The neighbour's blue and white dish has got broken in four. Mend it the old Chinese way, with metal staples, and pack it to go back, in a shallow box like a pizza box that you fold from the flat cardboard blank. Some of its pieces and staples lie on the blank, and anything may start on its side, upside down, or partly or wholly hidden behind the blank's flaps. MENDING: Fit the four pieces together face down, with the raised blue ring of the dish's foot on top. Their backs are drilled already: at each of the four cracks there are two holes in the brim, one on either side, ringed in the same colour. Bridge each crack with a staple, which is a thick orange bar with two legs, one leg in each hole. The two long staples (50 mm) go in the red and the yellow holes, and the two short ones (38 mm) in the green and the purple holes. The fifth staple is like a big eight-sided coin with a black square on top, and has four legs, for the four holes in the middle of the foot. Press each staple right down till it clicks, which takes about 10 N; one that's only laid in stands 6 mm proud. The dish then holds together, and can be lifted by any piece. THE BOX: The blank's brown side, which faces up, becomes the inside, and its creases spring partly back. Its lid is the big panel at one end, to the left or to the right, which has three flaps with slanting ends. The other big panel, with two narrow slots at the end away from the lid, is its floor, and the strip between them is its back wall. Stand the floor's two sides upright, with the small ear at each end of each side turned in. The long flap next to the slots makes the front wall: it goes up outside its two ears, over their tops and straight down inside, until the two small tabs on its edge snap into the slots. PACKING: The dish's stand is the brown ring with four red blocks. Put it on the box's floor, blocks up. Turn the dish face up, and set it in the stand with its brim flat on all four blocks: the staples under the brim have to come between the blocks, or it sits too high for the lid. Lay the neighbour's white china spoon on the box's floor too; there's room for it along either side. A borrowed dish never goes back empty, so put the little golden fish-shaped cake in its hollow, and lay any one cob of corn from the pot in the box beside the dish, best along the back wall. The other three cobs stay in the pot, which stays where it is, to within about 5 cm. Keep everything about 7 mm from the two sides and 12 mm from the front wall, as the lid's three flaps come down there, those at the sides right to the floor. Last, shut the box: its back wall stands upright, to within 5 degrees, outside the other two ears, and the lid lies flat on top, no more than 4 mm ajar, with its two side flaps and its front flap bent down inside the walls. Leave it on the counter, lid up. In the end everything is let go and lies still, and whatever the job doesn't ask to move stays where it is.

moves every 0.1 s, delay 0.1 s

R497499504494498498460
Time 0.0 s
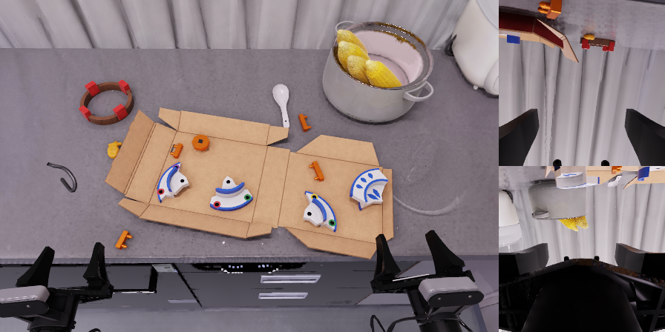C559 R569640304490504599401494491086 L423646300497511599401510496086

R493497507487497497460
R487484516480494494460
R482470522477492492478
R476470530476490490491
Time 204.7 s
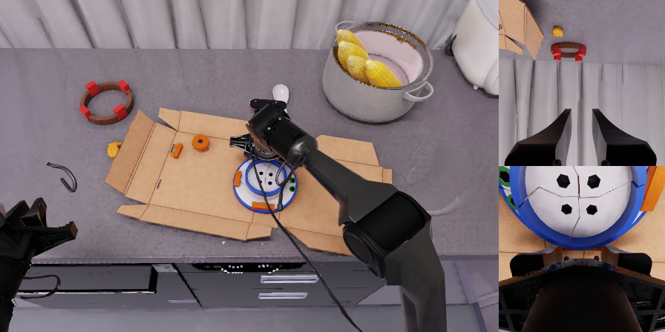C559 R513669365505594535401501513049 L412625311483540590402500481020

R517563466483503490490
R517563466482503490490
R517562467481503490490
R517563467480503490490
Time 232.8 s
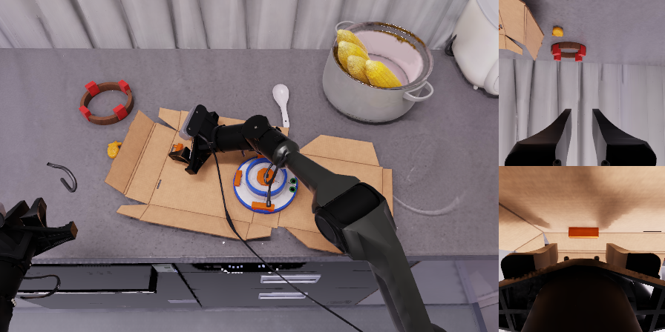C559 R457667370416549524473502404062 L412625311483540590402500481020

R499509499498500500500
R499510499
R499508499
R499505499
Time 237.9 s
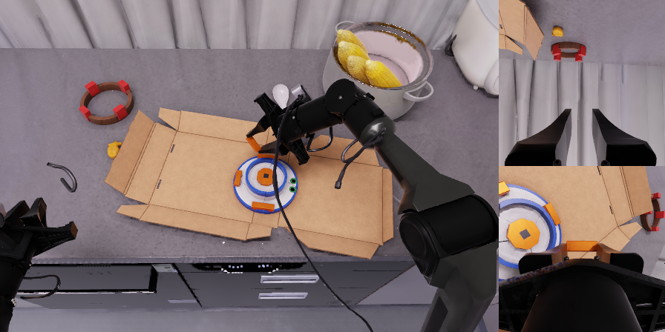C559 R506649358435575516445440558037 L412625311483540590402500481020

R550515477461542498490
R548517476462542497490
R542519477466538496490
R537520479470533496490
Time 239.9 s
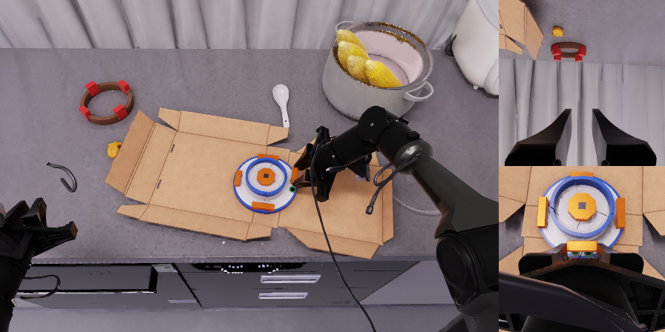C559 R527661344450586509513497599037 L412625311483540590402500481020

R504521500496500498490
R503519500496499498490
R503519499496499498490
R503519499496499498490
R503519499496499498490
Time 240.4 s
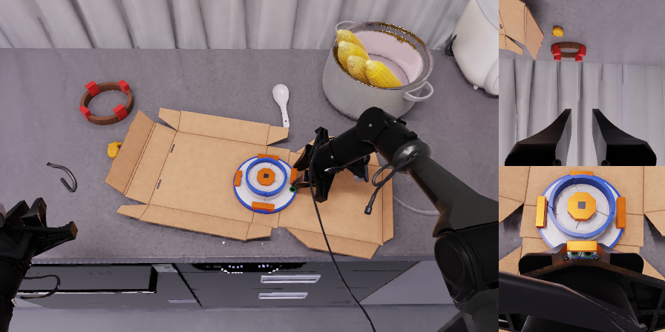C559 R527662344450586509512497599037 L412625311483540590402500481020

R502516499497500499490
R502510499
R502505499
hold
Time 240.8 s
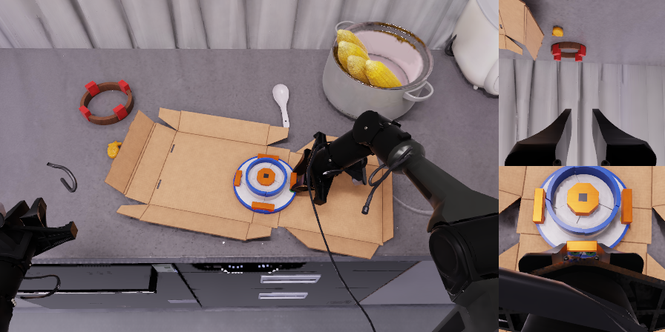C559 R527666343451587506512500599037 L412625311483540590402500481020

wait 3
R501500500
R501502500
R501504500
R501505501
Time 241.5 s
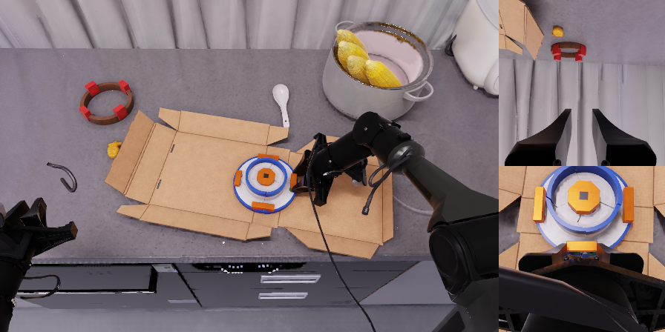C559 R527667343451587506512500599037 L412625311483540590402500481020

R500506501
R501506500
R501505500500500499490
R501504499
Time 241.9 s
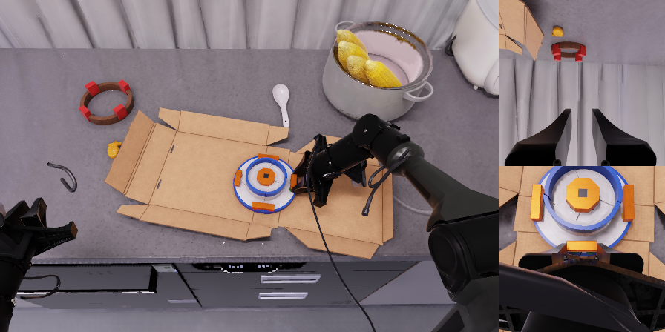C559 R528669343450587507512499599037 L412625311483540590402500481020

R500502499
R500502499
R500502498
R500502499
R500501498
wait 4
R503505499499500499490
R505509497498499498490
R506514495498499497490
R507519493497498496490
R508524491495497494490
R509528488494496494490
R509527488494497494490
R511530487493496493490
R512533486493496493490
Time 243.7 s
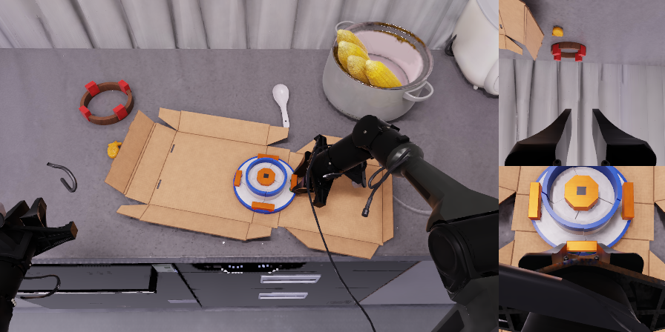C559 R528669344451587507513499599037 L412625311483540590402500481020

R513535485492496492490
R513536484492496492490
R514539483491496491490
R513536483491496492490
R514538481490495492490
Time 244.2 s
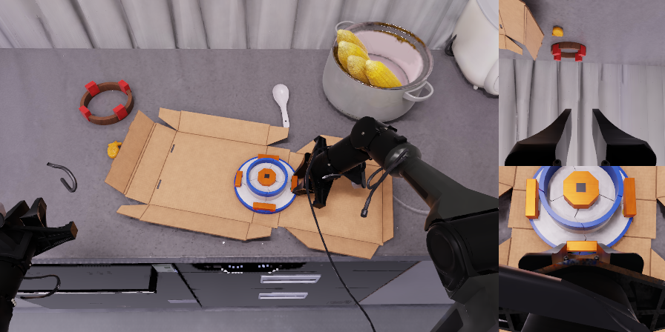C559 R528671344452588507513499599037 L412625311483540590402500481020

R515537481490495492490
R514537481491495492490
R514537482491495492490
R514537482491495492490
R514537481490495492490
R514537481491495492490
R514536481491495492490
R514537482491495492490
R514537481490495492490
R514537481490495492490
R513529484492496494490
R511522489494497495490
R507514492496498497490
R502506495498499500490
R499500498499500501490
R496495501500501503490
R498496501
R498498500
R498498500
R498498500
R498498500
R498498500
R498498500
R499498500
R499498500
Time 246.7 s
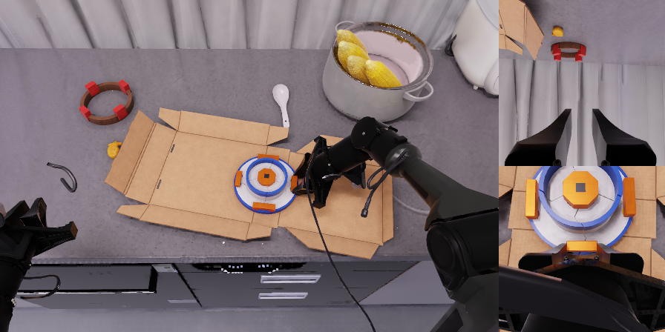C559 R528671344452587507513499599037 L412625311483540590402500481020

R499498500
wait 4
R500499500500499500514
R500499500500499500511
R500499500501500500509
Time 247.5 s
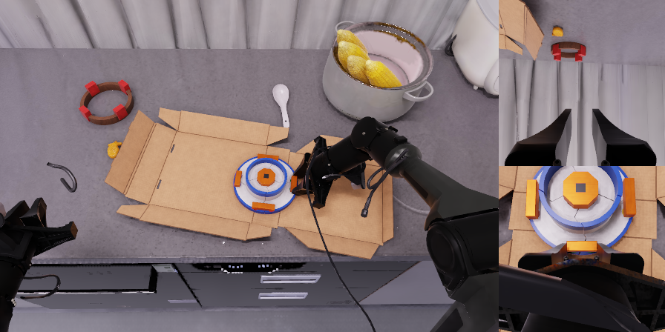C559 R528671343451587506513500599042 L412625311483540590402500481020

hold
R501499502
R501499502
R502498502
R502496501
R503486501502499499500
R505476502
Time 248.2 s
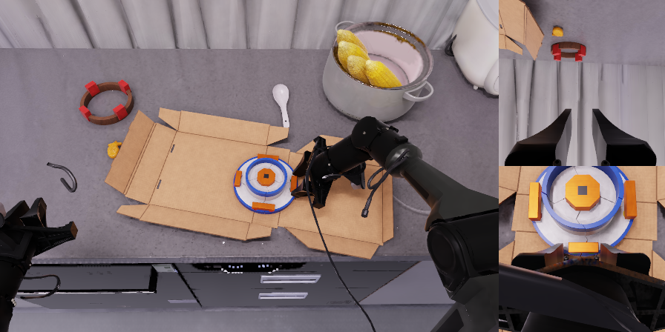C559 R527669343450587507513499599047 L412625311483540590402500481020

R497462505512490495500
R489454507520481490500
R482457504527471484500
R477464497530464479500
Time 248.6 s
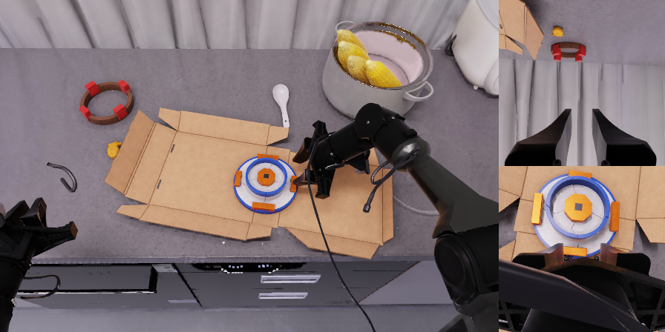C559 R525656346455588515496482598047 L412625311483540590402500481020

R477473492530461476500
R478477492530460474500
R479479492530459473500
R479480493530459473500
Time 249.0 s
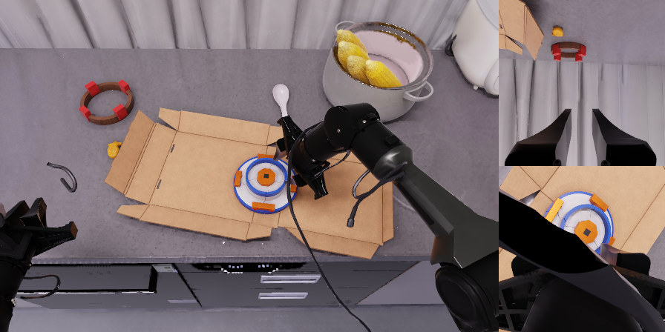C559 R518649341467592521453465581047 L412625311483540590402500481020

R480483493530458473500
R480484494530458472500
R479487494530457471500
R478491493530457471500
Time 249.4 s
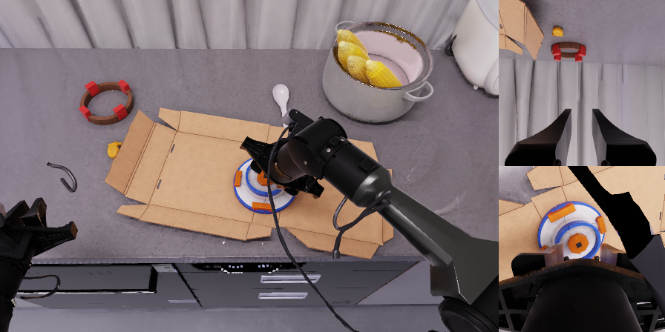C559 R510645335480592533414467538047 L412625311483540590402500481020

R478495492529457470500
R477497492528456469500
R475499491528456469500
R474501489528455468500
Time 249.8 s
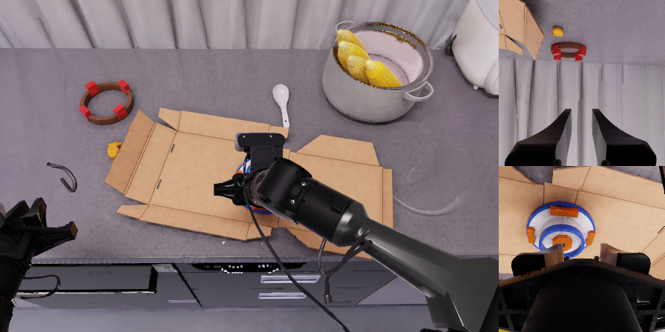C559 R503645328488588547401493487047 L412625311483540590402500481020

R472505487527455468500
R471508486527454467500
R472514484525455466500
R472520483524455465500
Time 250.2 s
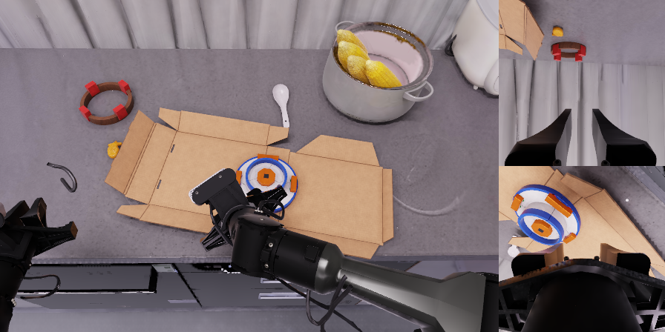C559 R495649319489580560422530445047 L412625311483540590402500481020

R478526484521460467500
R482528485519465470500
R490526491515473476500
R495523495512479480500
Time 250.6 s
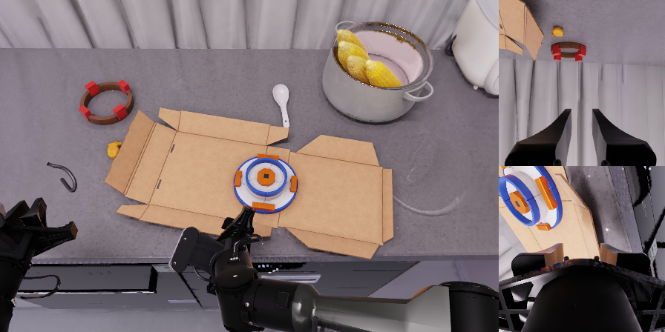C559 R490659310488574566464559428047 L412625311483540590402500481020

R497514501509486486500
R498507504508491490500
R497501507508494494500
R498498509507495496500
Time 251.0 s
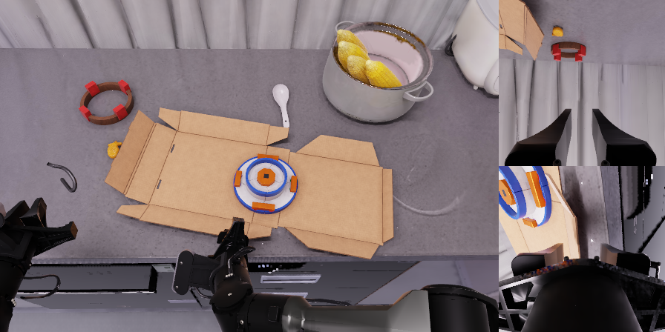C559 R489665308489573567479564426047 L412625311483540590402500481020

R499497509507495496500
R498497508507496496500
R498497508507496496500
R498496508507496497500
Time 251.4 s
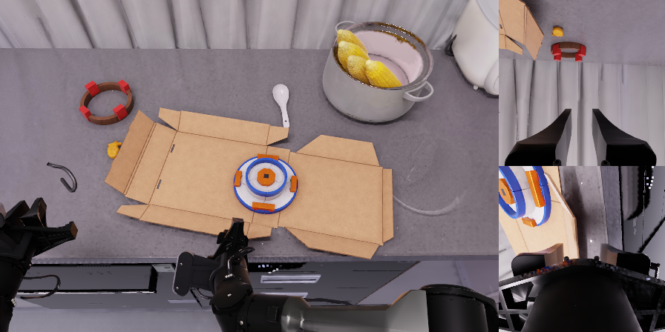C559 R489665308489573567480564426047 L412625311483540590402500481020

R498496509507496497500
R498496508506496497500
R499497506505497498500
R499497503503499499500
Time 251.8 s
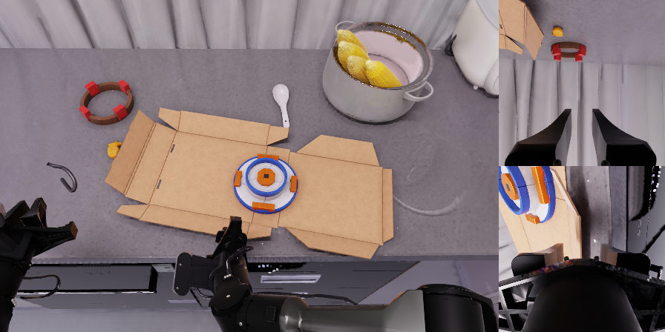C559 R489664310488571569484568428047 L412625311483540590402500481020

R500498502
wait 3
R501502503
R502504506
R503507511
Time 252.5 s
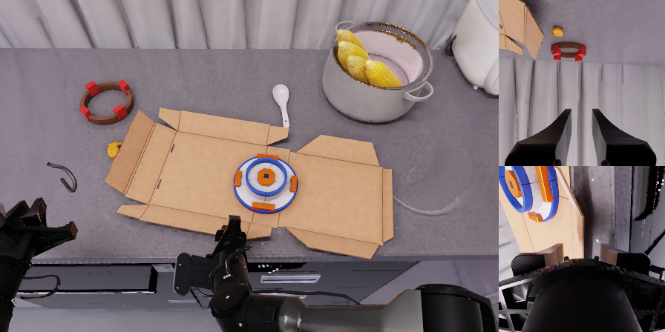C559 R489664310488570571485569429047 L412625311483540590402500481020

R503508514
R503507512
R503505511
R502504510
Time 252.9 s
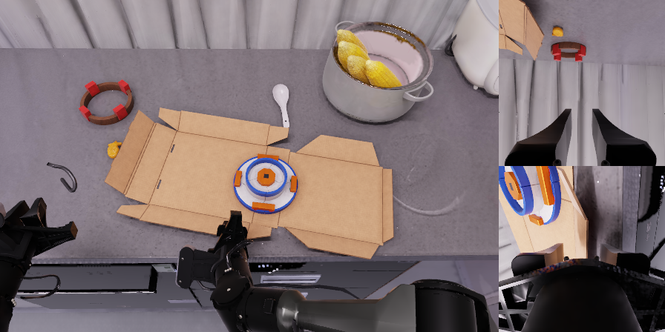C559 R489666314488569571485570430047 L412625311483540590402500481020

R502504511
R502504510
R502503510
R503503509
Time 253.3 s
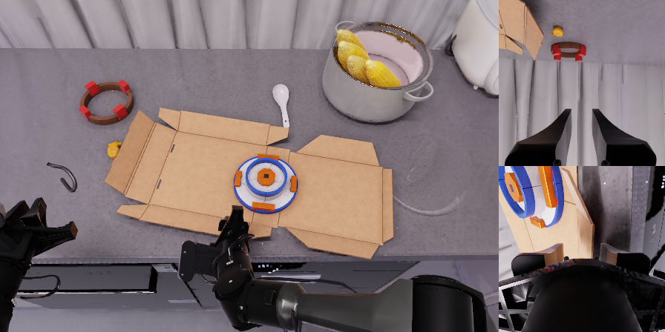C559 R490667317488569571485569430047 L412625311483540590402500481020

R503502508
R502502506
R501502503
R500502502
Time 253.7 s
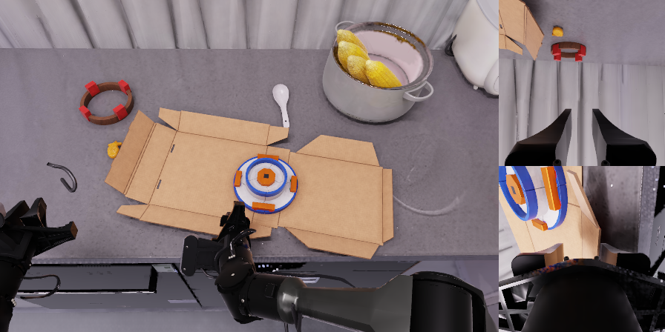C559 R490667319488569571484569430047 L412625311483540590402500481020

hold
hold
hold
hold
R501500500500499500460
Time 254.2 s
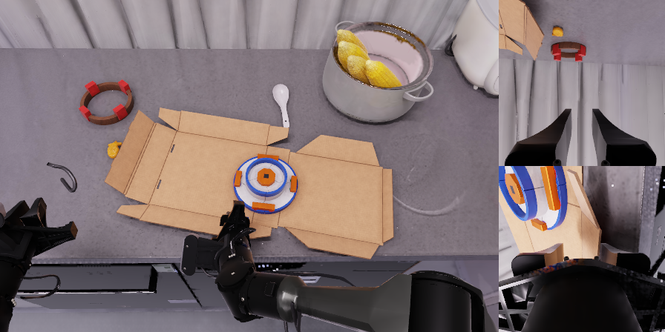C559 R490668319488569571485569430047 L412625311483540590402500481020

R501500500500500500460
R501500500500500500467
R501498501501500500487
hold
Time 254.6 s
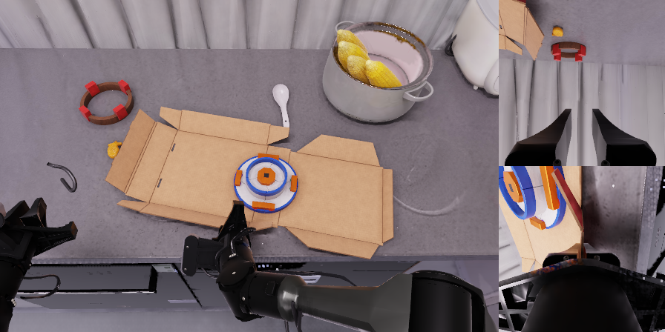C559 R490668319487570571486569429003 L412625311483540590402500481020

hold
hold
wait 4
R503503493500497500499
R506505488500494500499
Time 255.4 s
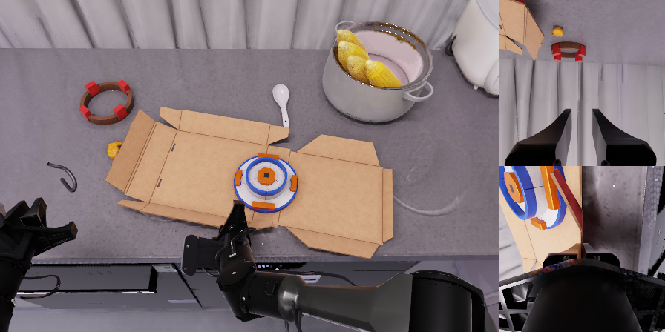C559 R490668319487569571486570430003 L412625311483540590402500481020

R508505484500491500499
R508505483499491500499
R506505483499491500499
R504505485499492500499
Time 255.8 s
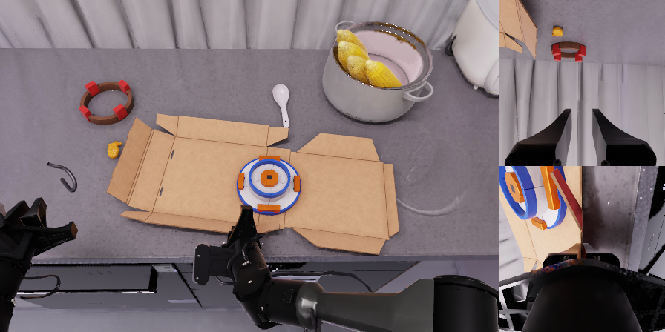C559 R494668316482568571491570430003 L412625311483540590402500481020

R501505488498494500499
R500505489498495500499
R500505488498494500499
R500505487498494500499
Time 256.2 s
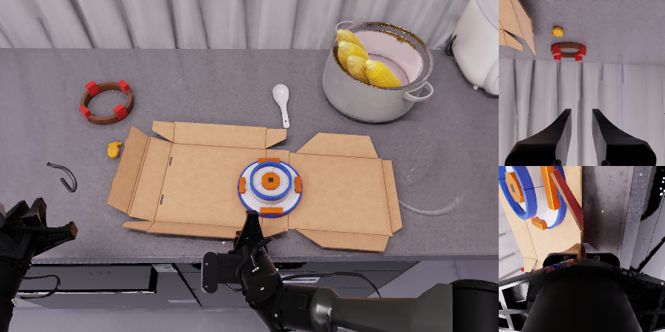C559 R496668314478568570495570429003 L412625311483540590402500481020

R501505487499493500499
R499505490499495500499
R497505492498496500499
R495504494498498500499
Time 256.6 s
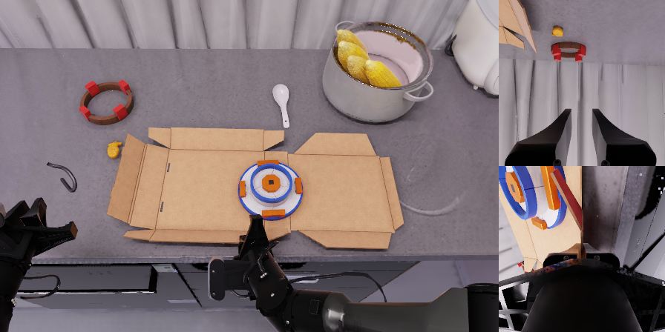C559 R498668312475568569498571429003 L412625311483540590402500481020

R495505495
R495505495
R495505495
R495504495
R496504495
R496504495
R496503496
R498503498 L500516501493498496480
R499503500 L499533501486497491480
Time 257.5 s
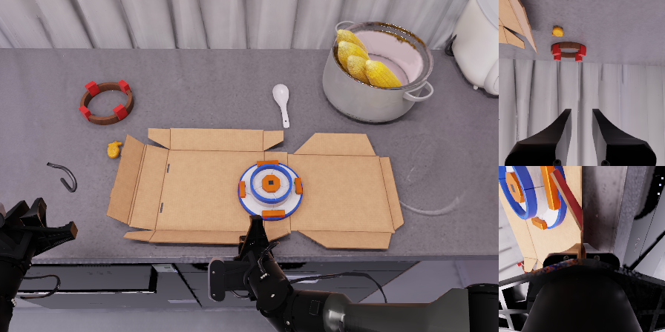C559 R498668312475568569498571429003 L412625311483540590402501481014

R500502501 L502556499476496482493
R501502502 L506573496469496476500
R502502503 L515578492467496469500
R502502503 L522575488468497465500
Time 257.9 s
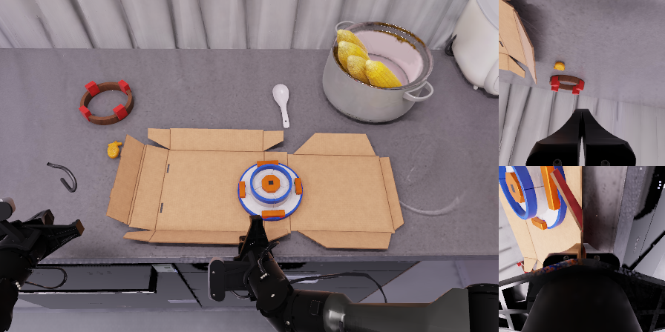C559 R498668312475568569498571429003 L413640312488562578404514474000

R501502502 L529563486472497461500
R501502502 L536554486475498458500
R501502502 L540540489480498456500
R501502502 L542528492484497456500
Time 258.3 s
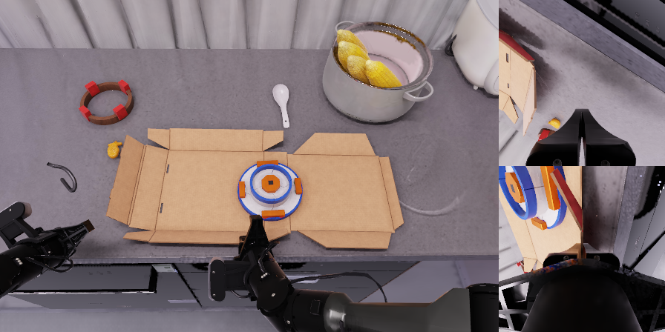C559 R498668311475568568499570429003 L419660310515581556420543459000

R501502502 L539515495489497460500
R501502502 L537507497493498463500
R501502502 L534502497495500470500
R501502502 L533499496497502475500
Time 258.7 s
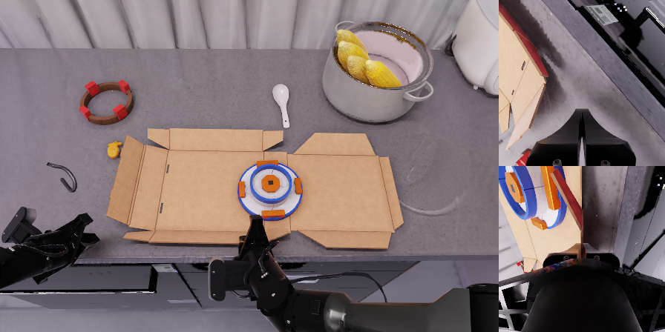C559 R498668312475568568499570429003 L423666311535578552440561449000

R501502502 L535504499498504481500
R501502502 L539511502498505484500
R501502502 L537511502499505487500
R501502502 L534508501499504488500
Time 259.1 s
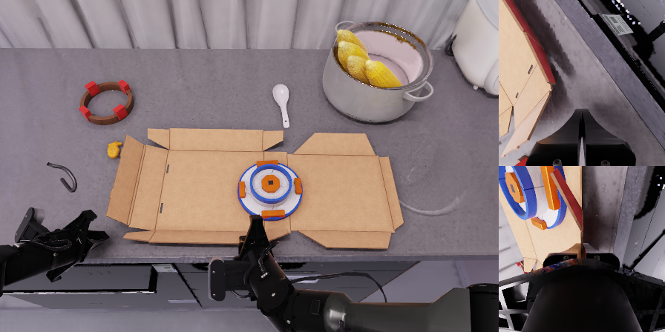C559 R498668312475568568499570429003 L426669314540576552444565448000

R501502502 L532502497499504489500
R501502502 L533498494499505488500
R501502502 L535495492499505488500
R501502502 L536494491498505488500
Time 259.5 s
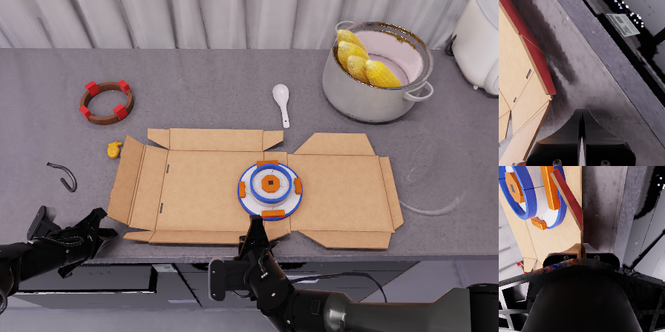C559 R498668312475568568499570429003 L429672316540575552445565448000

R501502502 L536488496498505489500
R501502502 L536482501498504489500
R501502502 L536475506499504489500
R501502502 L536472508500504490500
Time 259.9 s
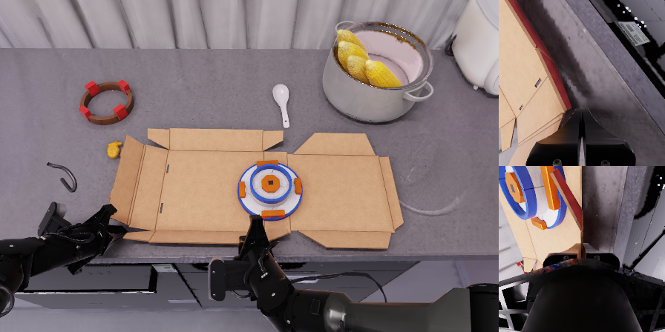C559 R498668312475568568498570429003 L434670318541575552445566448000

R501502502 L538474505499505490500
R500502500 L542476503499505490500
R499502498 L538480499499505490500
R497502497 L533485494498505491500
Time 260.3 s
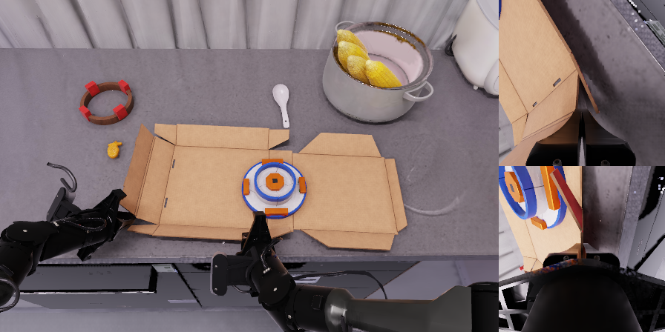C559 R499668314476569569495570429003 L440665324541574553446567448000

R496502496500497498499 L527489490498505491500
R496502496500497498499 L524491489498505491500
R496501495500496498499 L522493489498505492500
R496501495500496498499 L521493489498506492500
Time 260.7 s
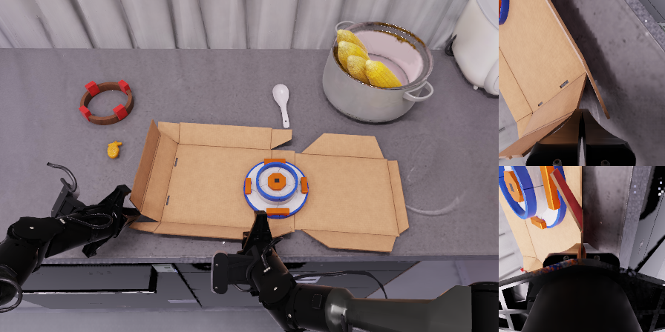C559 R500668314476569569495570429003 L441664324541574553447567448000

R496502495500496498499 L521493488497505491500
R496502496500496498499 L521493488497505491500
R496501495500496498499 L521493489497505491500
R496501496500496498499 L519494489497505492500
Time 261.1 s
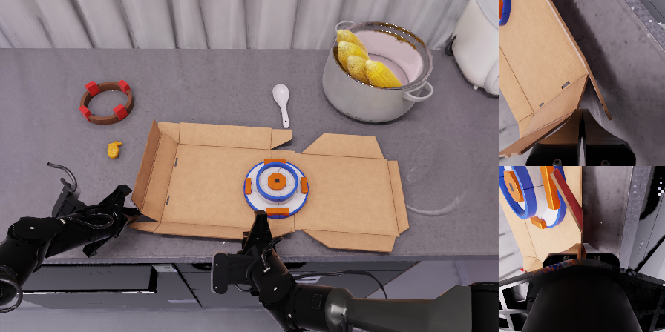C559 R500668314476569569495570429003 L443663324543573553448568449000

R496501496500497498499 L516496490497505494500
R496501496500497498499 L511498491498504496500
R496501496500497498499 L506499494499503498500
R496501497500497498499 L502500497
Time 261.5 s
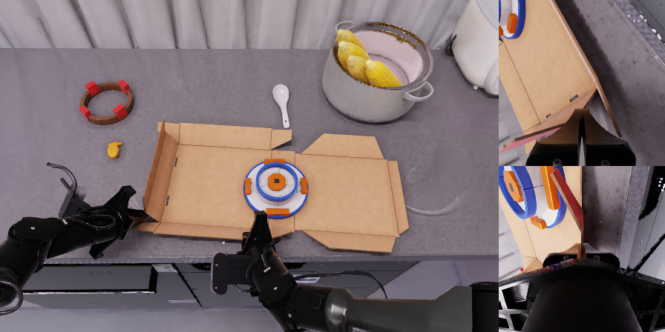C559 R499668313476569569495570428003 L446662322548572550449570449000

R497501497501497499499
R497501497501497499499
R497502497501497499499
R497501497501497499499
